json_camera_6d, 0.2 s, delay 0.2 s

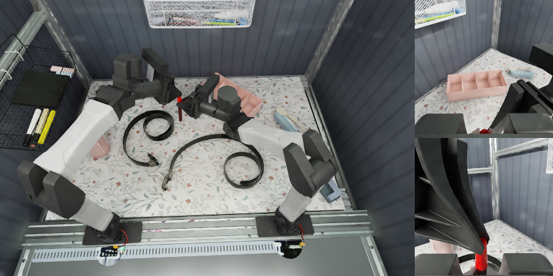R -96 -120 807, -89 -38 24, 45 -71 54, 12. L -101 -149 764, 72 -29 63, 63 65 -42, 11. Camera 860, 0 -53 -85
{"right": {"position": [-0.096, -0.120, 0.807], "rotation": [0.038, -0.592, -0.805, 0.447, -0.711, 0.543], "gripper": 0.012}, "left": {"position": [-0.101, -0.149, 0.764], "rotation": [0.288, -0.704, -0.649, 0.632, 0.649, -0.424], "gripper": 0.011}}

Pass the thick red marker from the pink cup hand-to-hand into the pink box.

{"right": {"position": [-0.096, -0.116, 0.811], "rotation": [0.028, -0.605, -0.796, 0.449, -0.704, 0.551], "gripper": 0.000}, "left": {"position": [-0.101, -0.149, 0.764], "rotation": [0.289, -0.706, -0.647, 0.632, 0.648, -0.425], "gripper": 0.040}}
